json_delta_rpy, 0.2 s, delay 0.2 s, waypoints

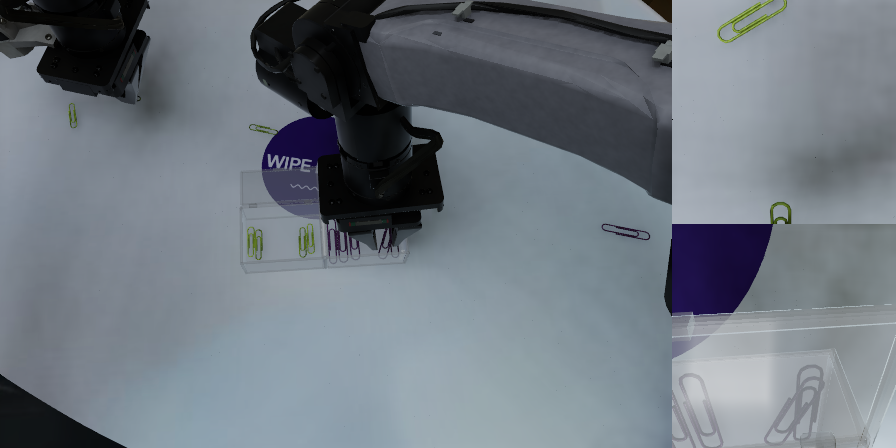R 248 -39 31, -23 -11 -97, 4 -99 10, 17. L 405 214 57, -1 1 -100, 96 -26 -1, 7. Camera 55 18 567, 36 -2 -93, -4 -100 0

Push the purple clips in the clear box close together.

{"right": {"position": {"x": -3.8, "y": -3.7, "z": -9.6}, "rotation": {"roll": -0.2, "pitch": 0.5, "yaw": -0.2}}, "left": {"position": {"x": -0.1, "y": 0.0, "z": 0.1}, "rotation": {"roll": 0.3, "pitch": -0.1, "yaw": 0.3}, "grip": 0.03}}
